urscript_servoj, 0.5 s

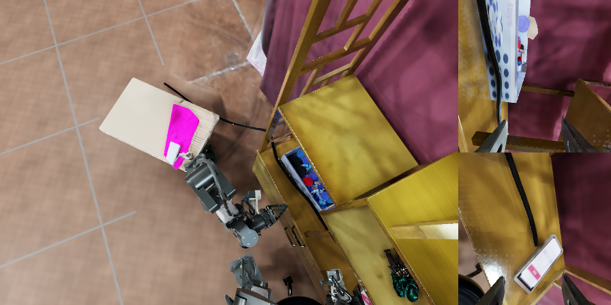R joints -40 75 49 -36 -33 -112, 289 -341 512, 66 17 -73, 75 -21 63, 56. L joints -77 98 22 58 -78 -114, 224 -13 500, 100 3 -6, 6 10 99, 55. Camera 6 -12 1526, 13 26 -96, 90 -44 0
servoj([-0.6988, 1.3094, 0.8584, -0.6308, -0.5837, -1.9633]) # right
rq_move(100) # right
servoj([-1.3371, 1.7116, 0.3758, 1.0094, -1.3552, -1.9839]) # left
rq_move(102) # left

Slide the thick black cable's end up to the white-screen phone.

servoj([-0.6988, 1.2991, 0.8499, -0.6344, -0.5807, -1.9612]) # right
rq_move(99) # right
rq_move(99) # left
